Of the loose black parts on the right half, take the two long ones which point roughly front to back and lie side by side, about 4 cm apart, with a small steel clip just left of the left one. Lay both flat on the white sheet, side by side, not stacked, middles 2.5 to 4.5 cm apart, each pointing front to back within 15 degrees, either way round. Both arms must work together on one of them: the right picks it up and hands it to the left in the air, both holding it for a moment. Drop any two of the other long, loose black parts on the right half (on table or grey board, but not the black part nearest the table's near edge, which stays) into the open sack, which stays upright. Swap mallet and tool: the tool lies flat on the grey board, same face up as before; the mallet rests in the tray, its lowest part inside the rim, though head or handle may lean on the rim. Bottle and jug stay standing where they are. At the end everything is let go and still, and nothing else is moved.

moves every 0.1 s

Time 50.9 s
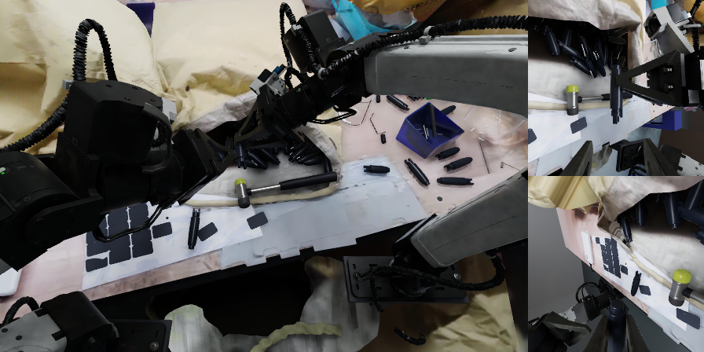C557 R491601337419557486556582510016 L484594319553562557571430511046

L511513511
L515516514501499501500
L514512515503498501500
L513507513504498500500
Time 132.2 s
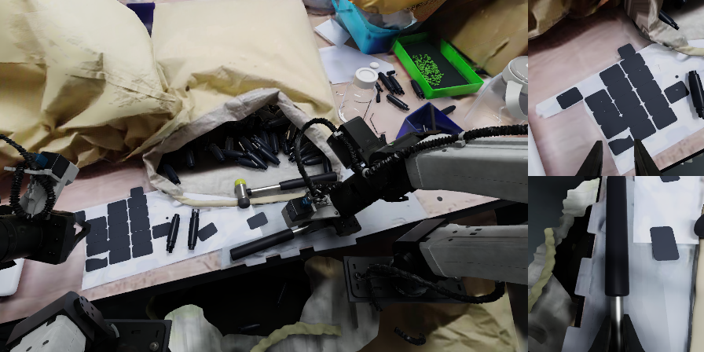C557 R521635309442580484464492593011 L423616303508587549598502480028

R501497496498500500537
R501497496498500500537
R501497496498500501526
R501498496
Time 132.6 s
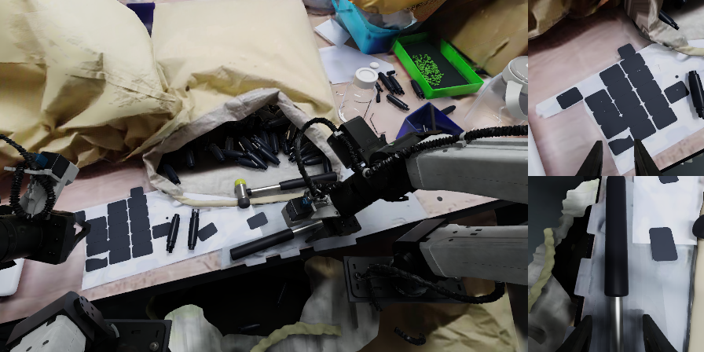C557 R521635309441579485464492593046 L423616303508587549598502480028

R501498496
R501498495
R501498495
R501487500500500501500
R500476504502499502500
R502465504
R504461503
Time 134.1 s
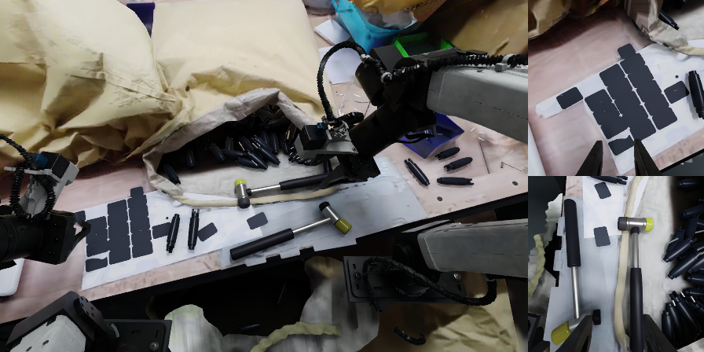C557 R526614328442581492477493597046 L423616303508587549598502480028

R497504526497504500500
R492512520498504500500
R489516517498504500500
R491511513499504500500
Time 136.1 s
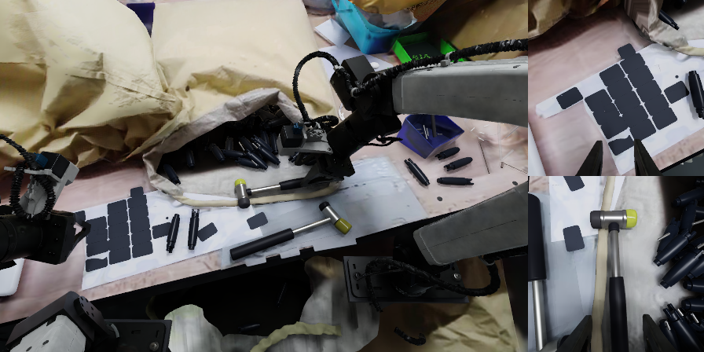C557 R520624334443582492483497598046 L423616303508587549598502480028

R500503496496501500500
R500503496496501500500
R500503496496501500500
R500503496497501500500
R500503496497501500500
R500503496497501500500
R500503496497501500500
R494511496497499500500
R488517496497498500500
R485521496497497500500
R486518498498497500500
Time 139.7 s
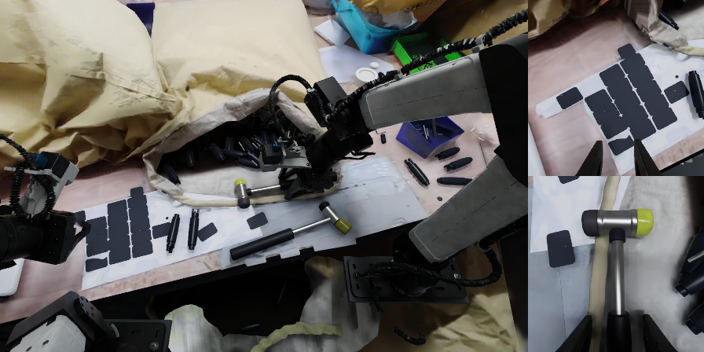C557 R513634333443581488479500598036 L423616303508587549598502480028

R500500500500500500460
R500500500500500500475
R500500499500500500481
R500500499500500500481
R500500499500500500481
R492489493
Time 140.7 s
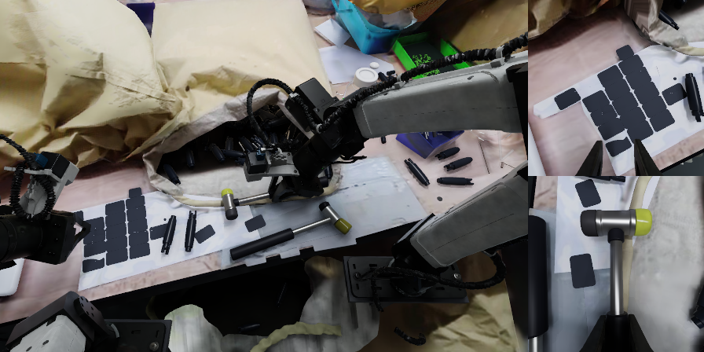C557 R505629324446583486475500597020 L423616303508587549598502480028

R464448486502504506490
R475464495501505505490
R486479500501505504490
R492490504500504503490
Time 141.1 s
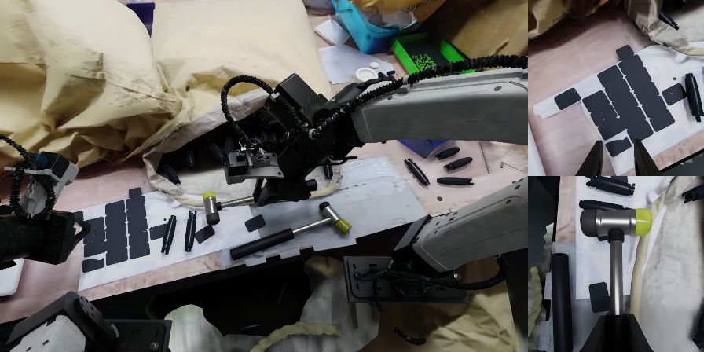C557 R499624320446583486477501597020 L423616303508587549598502480028

R493493505501503504490
R493495505501502504490
R493498504502501504490
R492499504502500504490
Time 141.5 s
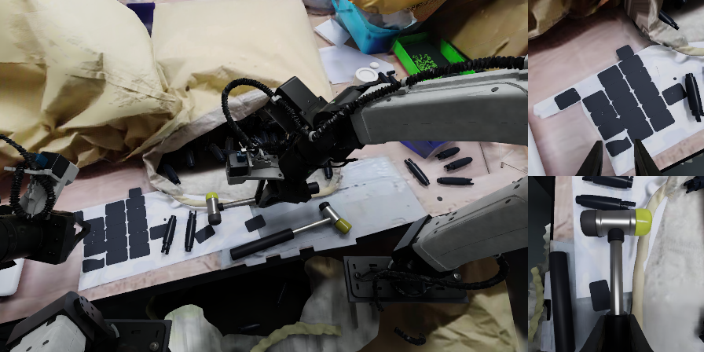C557 R500625320447584486479503598020 L423616303508587549598502480028

R491499504503499505490
R490495506503499506490
R490492506503499506490
R489490507504499506490
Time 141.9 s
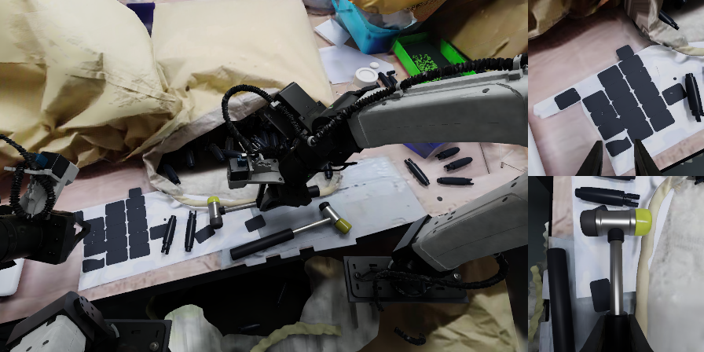C557 R500627319448584485479504598020 L423616303508587549598502480028

R489489507504499506490
R489489507504499506490
R489489507503500506490
R489489507503500506490
R489489507503499506490
R489489507504499506490
R489489507504499506490
R489489507504499507490
R489488507504499507490
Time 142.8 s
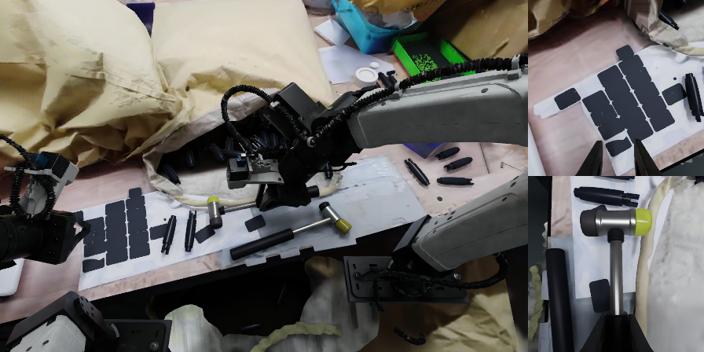C557 R500627319448584486479504598020 L423616303508587549598502480028

R490489507503499506490
R490489506503499506490
R490489506503499506490
R492471512504503507490
R493454518506506509490
R502441525506510508490
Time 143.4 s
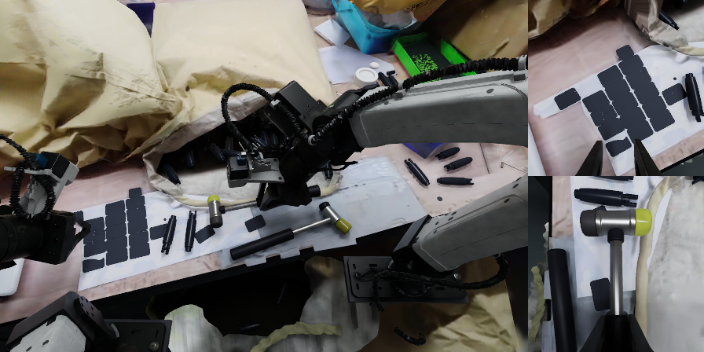C557 R501625320447584487482504598020 L423616303508587549598502480028

R509431532507513508490
R523431539505518506490
R534436539503519503490
R537447534501519501490
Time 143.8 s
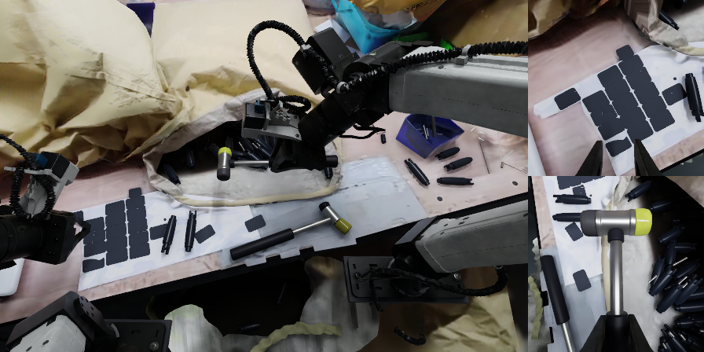C557 R508609332444583501501500600020 L423616303508587549598502480028

R535455529501516500490
R532460525501514501490
R521467517502508502490
R520468520503508502490
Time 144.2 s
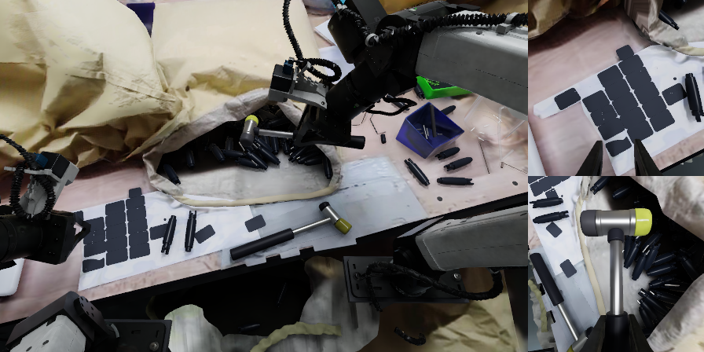C557 R517602339447584507519503598020 L423616303508587549598502480028

R522469523503508502490
R528467531502511501490
R520472525503508502490
R520473523504507502490
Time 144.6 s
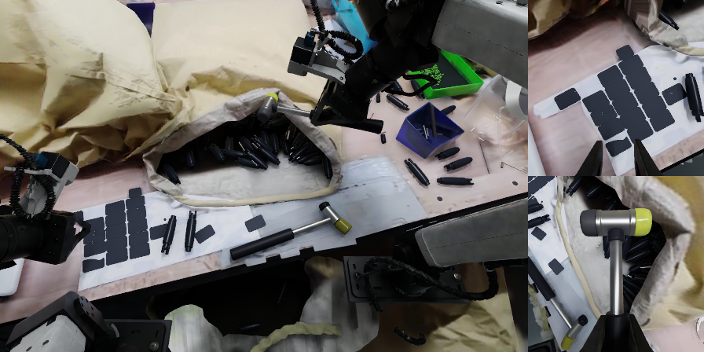C557 R525597347449585512532505595020 L423616303508587549598502480028

R523473522504508501490
R530470530504511501490
R522472525505508501490
R523475524505508501490
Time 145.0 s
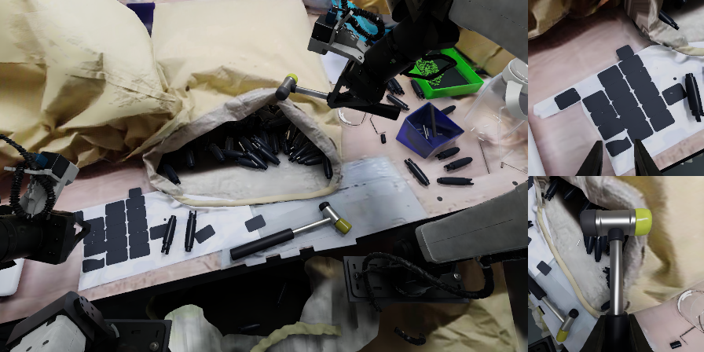C557 R533593354452586518543506590020 L423616303508587549598502480028

R526476524503509501490
R533474530503513501490
R525476525505510501490
R525478523504510501490
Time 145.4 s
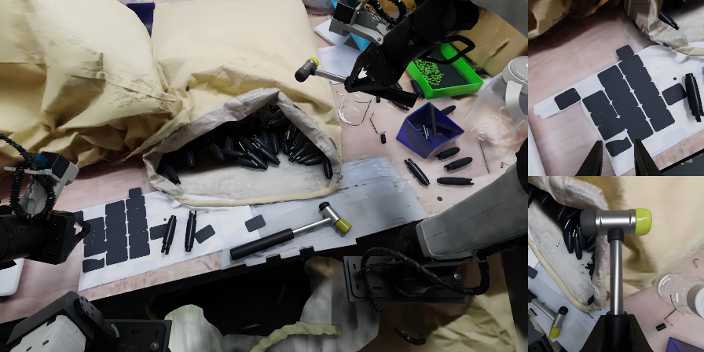C557 R542590361455587522554506584020 L423616303508587549598502480028

R527479524503511501490
R534477531503515501490
R527479525504512501490
R526480524504512500490
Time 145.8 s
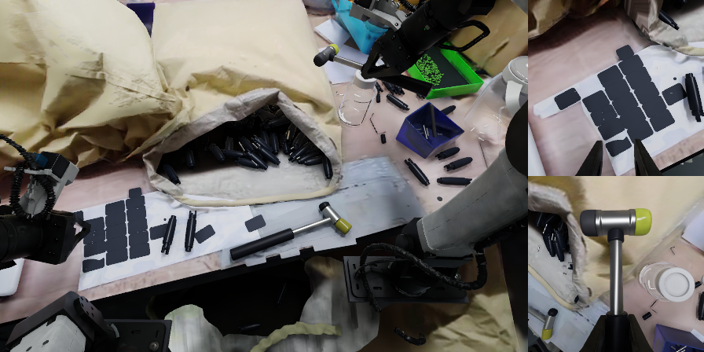C557 R551589369459587527565507576020 L423616303508587549598502480028

R528481526505512500490
R534480533505514500490
R530481528506512500490
R530482528506512500490
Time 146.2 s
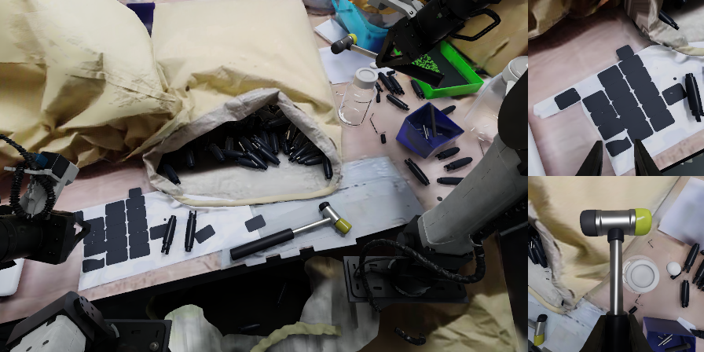C557 R559588376463588530574507567020 L423616303508587549598502480028

R532483529507513499490
R537482535508515499490
R532482530508512499490
R534483531508512498490
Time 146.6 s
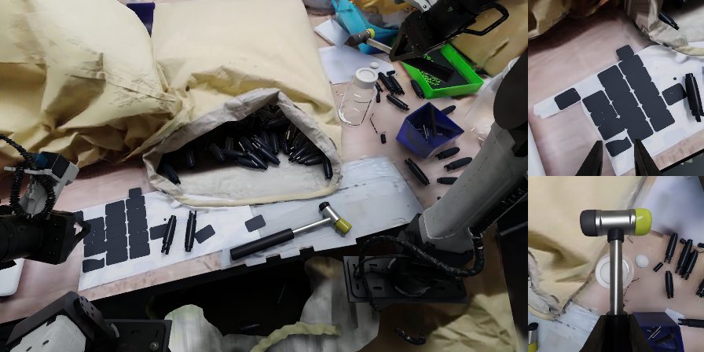C557 R568589382468589533582508557020 L423616303508587549598502480028

R536484533508513498490
R542485537508515498490
R536486531508513498490
R537487531508514497490
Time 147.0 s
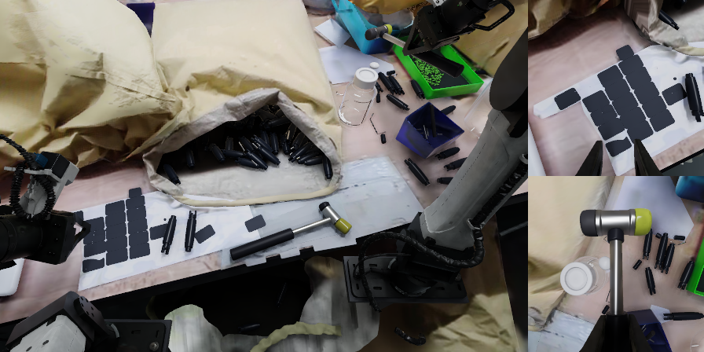C557 R577591389473590535588508546020 L423616303508587549598502480028

R538487531508514497490
R544488536509516497490
R540488532509514496490
R541490530509514496490
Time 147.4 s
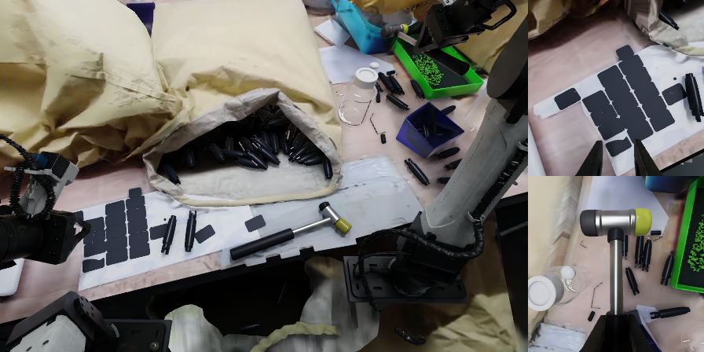C557 R586595395479590537594508534020 L423616303508587549598502480028

R541490531509514496490
R546492535509516496490
R542490531509514496490
R543493529509514495490
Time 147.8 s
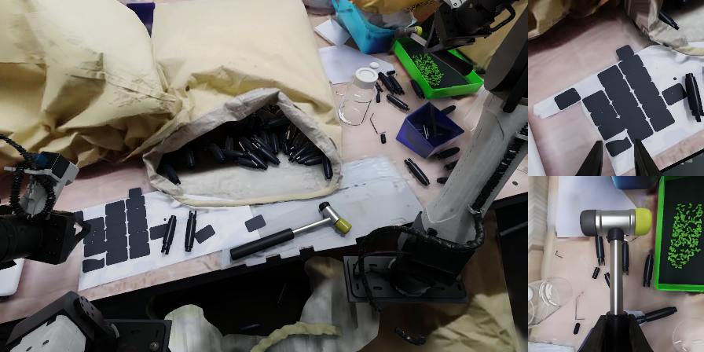C557 R596599401485591538597507521020 L423616303508587549598502480028

R543494528508515495490
R547495532509516495490
R541492529509514495490
R542495527509514495490
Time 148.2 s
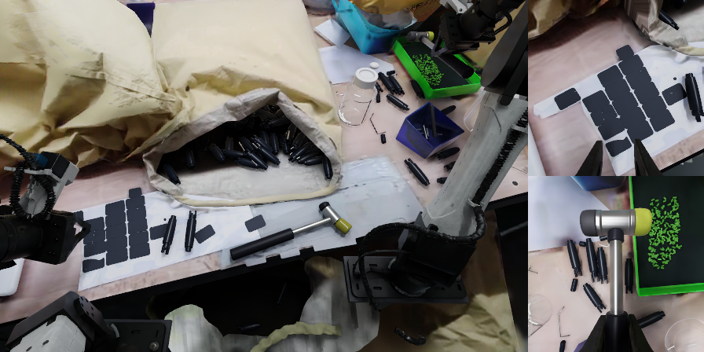C557 R605605406491592538599506509020 L423616303508587549598502480028

R543497526509515494490
R548499529509516494490
R543496526509514494490
R542499525509514494490
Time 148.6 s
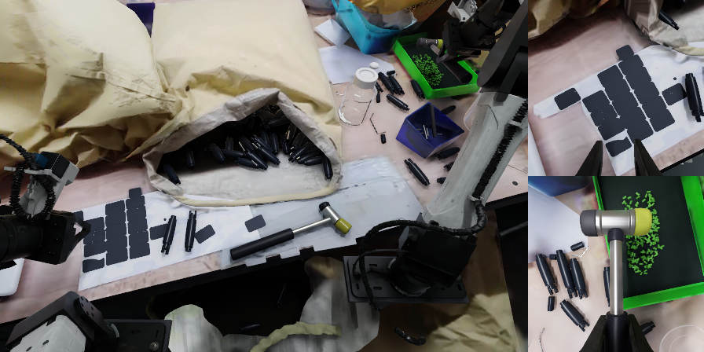C557 R613613410497593538600505496020 L423616303508587549598502480028

R541502524509515493490
R542504527509516493490
R535510525508514493490
R528510522508512494490
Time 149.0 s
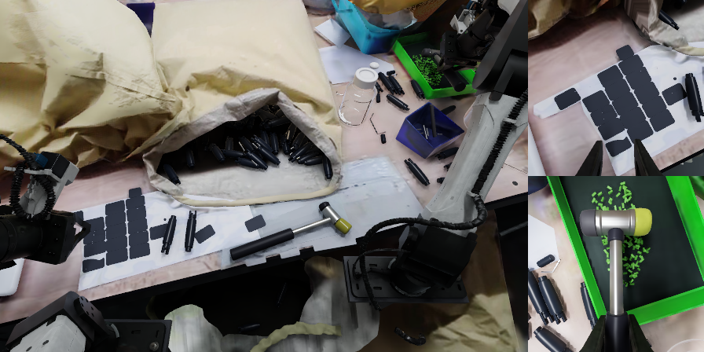C557 R618622413502593536599504484020 L423616303508587549598502480028

R522502518508509494490
R516502515507506495490
R512504513506504495490
R510507512505502496490
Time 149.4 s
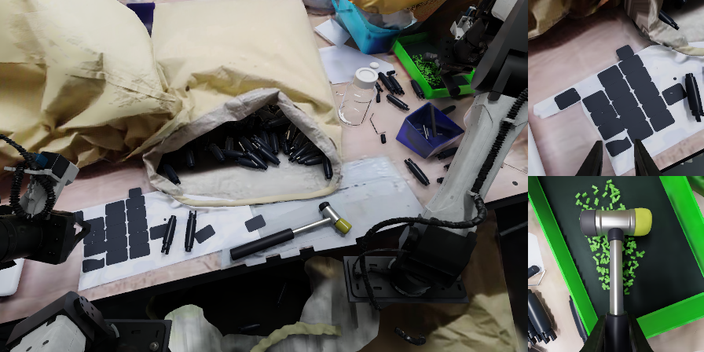C557 R620626414505593537598503479020 L423616303508587549598502480028

R510506511505501496490
R510500513506501496490
R511497513506501495490
R511496514506501495490
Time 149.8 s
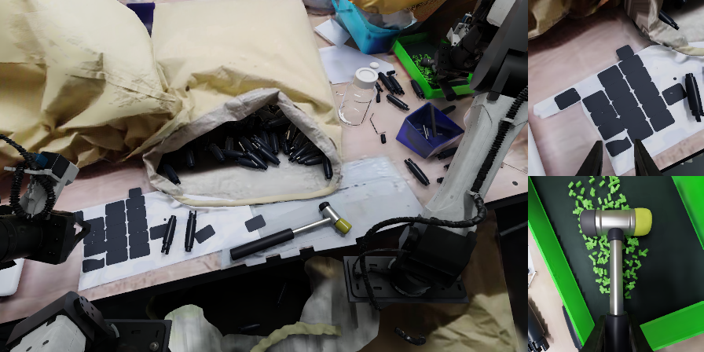C557 R620630414505593536598503479020 L423616303508587549598502480028

R511499513506501495490
R510501512505501496490
R509504512505501496490
R509503510504501497490
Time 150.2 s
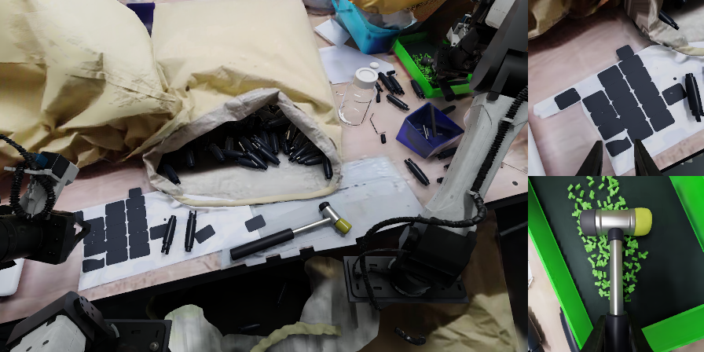C557 R621630416506592538598503479020 L423616303508587549598502480028

R508502509504501497490
R507502507503501497490
R507502506502501497490
R507502506502501497490
R507502506502501497490
R507502506502501497490
R507502507502501497490
R507501507502501497490
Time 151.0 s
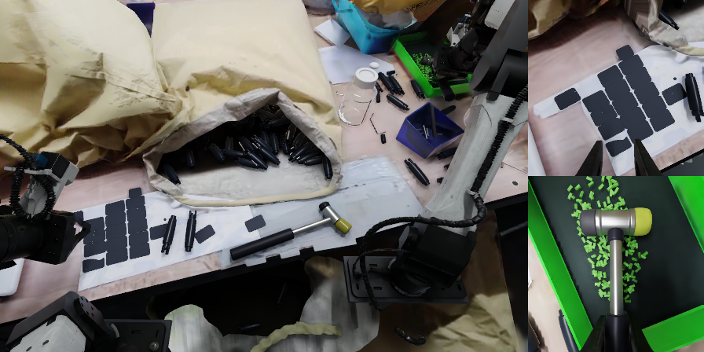C557 R621630416506592539598502479020 L423616303508587549598502480028

R507502506502501498490
R507501506502501498490
R506501506502500498490
R506501506503500498490
R506501506503500498490
R506502506502500498522
R506502505502500498522
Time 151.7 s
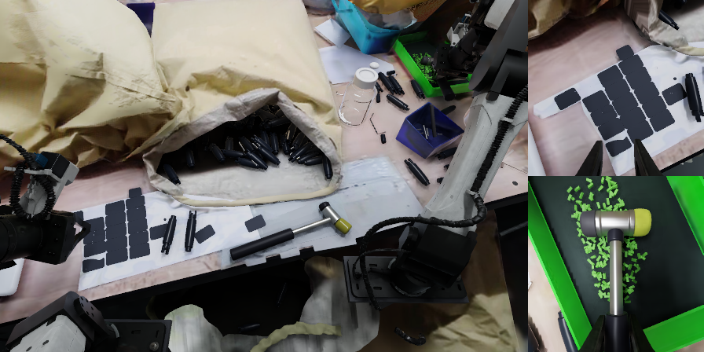C557 R621631417507592540598502479031 L423616303508587549598502480028

R506501505502500498519
R505500502
R504500501
R503500500
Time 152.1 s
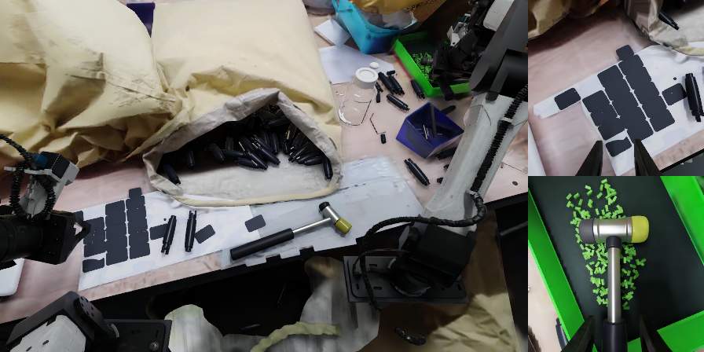C557 R622631418507591541598502479040 L423616303508587549598502480028

R503476499502500498500
R503452498505501496500
R502432494506500496500
R501413490507500496500
R501419493507500496500
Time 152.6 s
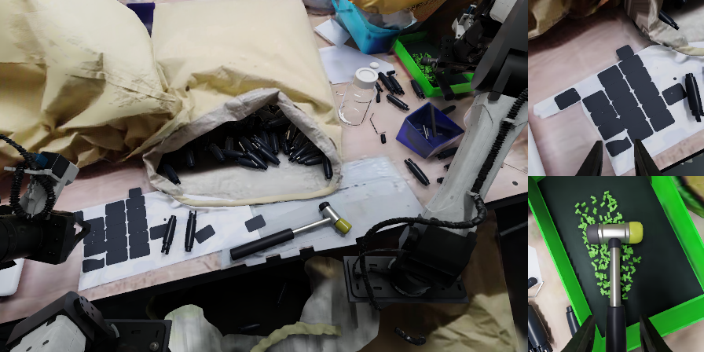C557 R622622418508590543598501479040 L423616303508587549598502480028

R495429489505500497500
R487448482
R474456473498500501500
R463453468497500501500
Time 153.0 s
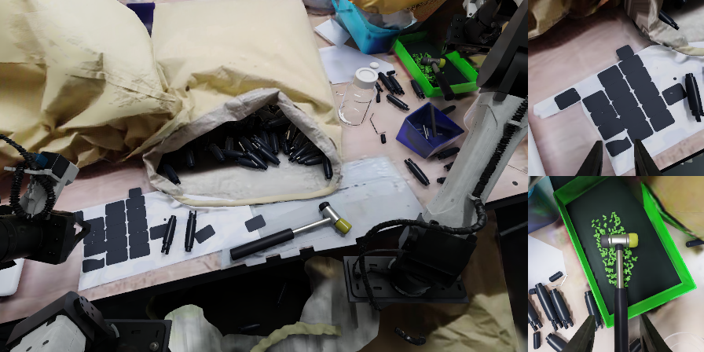C557 R618610415509589545598501479040 L423616303508587549598502480028

R458447460
R458443454
R467449450
R477457450
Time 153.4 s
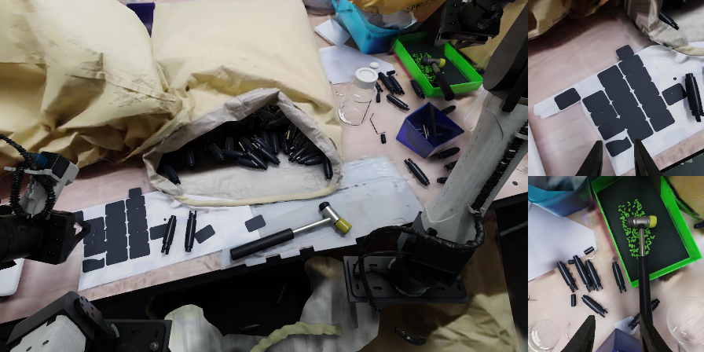C557 R605597404508589545598501481040 L423616303508587549598502480028

R483466453
R485472453
R484474452500501499500
R485474454
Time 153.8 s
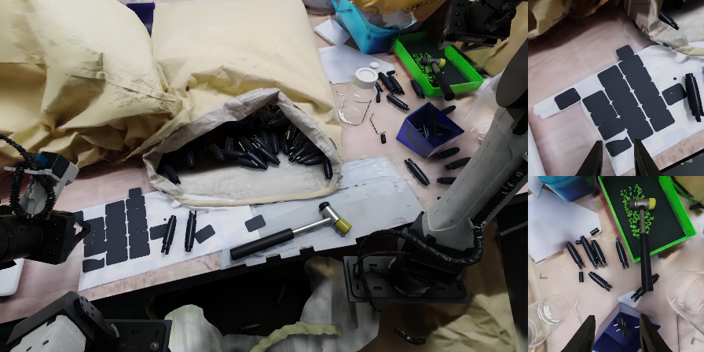C557 R600592392508590544598501480040 L423616303508587549598502480028

R485471453
R486470456
R488477464
R488479467
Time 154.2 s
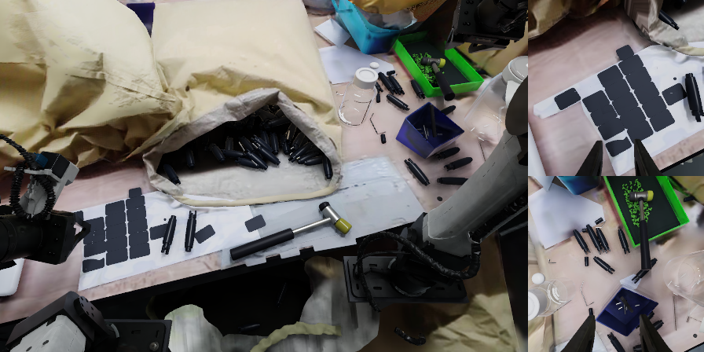C557 R597585382509588546598501480040 L423616303508587549598502480028

R487480467
R486481468
R487480470
R491486479
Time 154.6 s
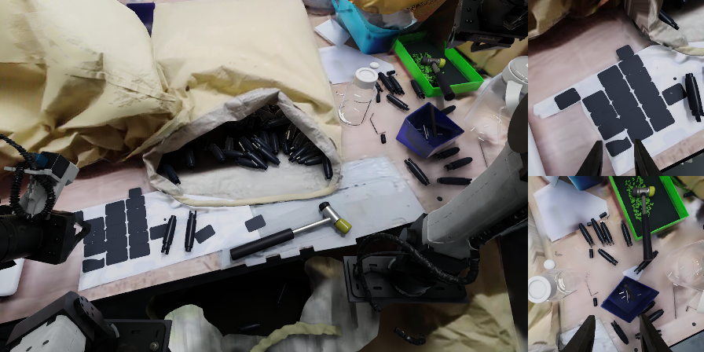C557 R593581377509588546598501480040 L423616303508587549598502480028

R496493486
R499497491
R500499494
R501501496
R501501496
R501501496
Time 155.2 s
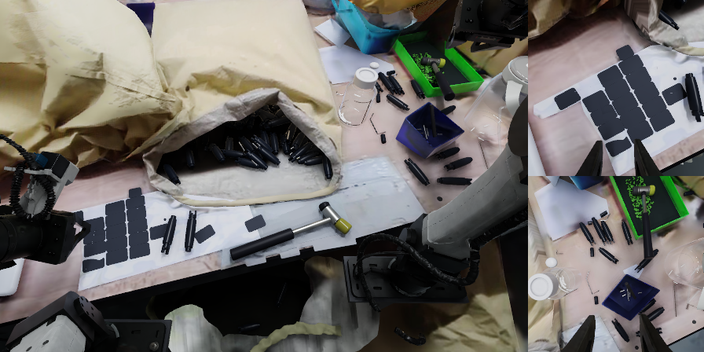C557 R593581377509589546598501480040 L423616303508587549598502480028

R501500497
R501500497
R501499496
R501499496
R501498496
R501498496
R501498496
R501498496
R501498496
R501498496
R500498497
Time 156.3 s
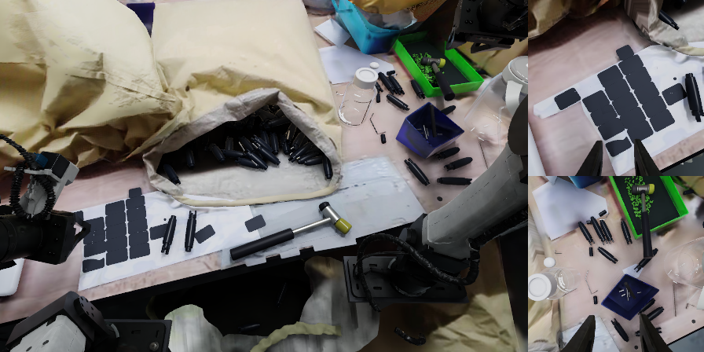C557 R593581377509589545598500479040 L423616303508587549598502480028

R500498497
R500498497
R499498497
R499498497
R499498497
R499498497
R499498497
R499498497
R499498497
R499498497
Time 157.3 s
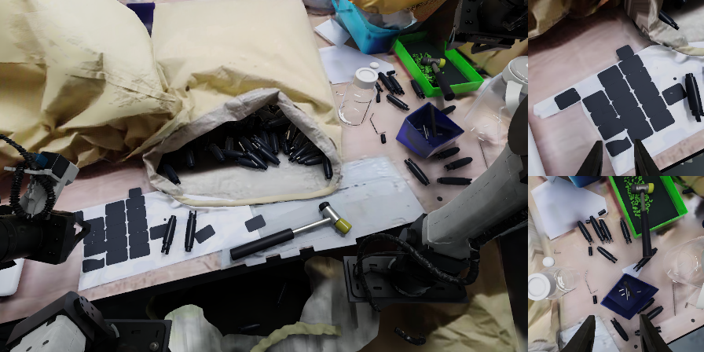C557 R593581376509589544598500479040 L423616303508587549598502480028

R500498498
R500498499
R500498499
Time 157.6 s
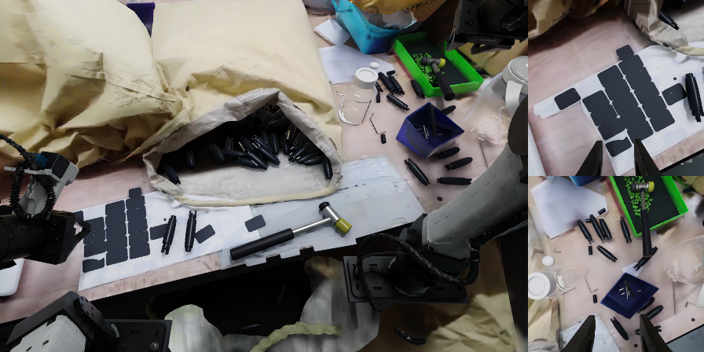C557 R593582376509589544598500479040 L423616303508587549598502480028

done
